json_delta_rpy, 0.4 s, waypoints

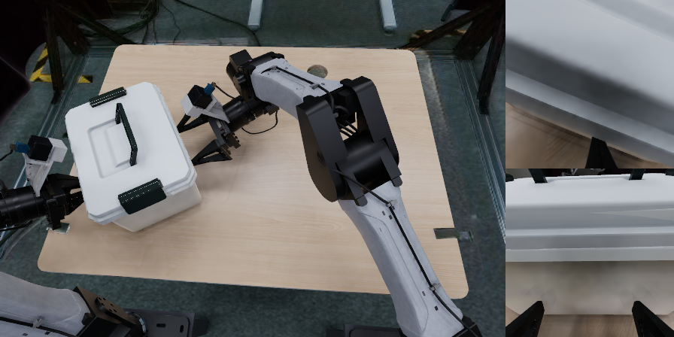R 349 176 59, -50 83 -25, 86 50 -4, 86. L 247 337 66, 55 -66 -51, -64 -72 26, 0. Camera 45 6 584, 44 6 -90, 7 -100 -4

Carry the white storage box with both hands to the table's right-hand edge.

{"right": {"position": {"x": -8.5, "y": 18.2, "z": 13.7}, "rotation": {"roll": 1.9, "pitch": -1.3, "yaw": 1.3}, "grip": 0.90}, "left": {"position": {"x": 9.2, "y": -7.2, "z": 5.9}, "rotation": {"roll": -2.2, "pitch": -0.9, "yaw": 1.3}}}
